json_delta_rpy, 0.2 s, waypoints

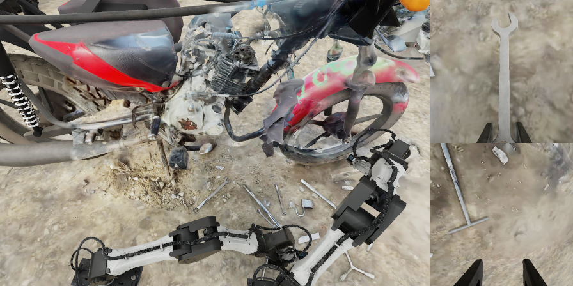R 393 -646 302, 25 -46 -85, 59 -63 51, 35. L 136 -347 65, -8 -64 -76, -99 14 -1, 20. Camera -111 -57 1040, 64 4 -76, 10 -99 3

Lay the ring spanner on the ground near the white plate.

{"right": {"rotation": {"roll": -0.1, "pitch": -0.1, "yaw": 0.1}, "grip": 0.38}, "left": {"position": {"x": -15.8, "y": -2.4, "z": -28.5}, "rotation": {"roll": 1.4, "pitch": 1.0, "yaw": -3.1}, "grip": 0.00}}
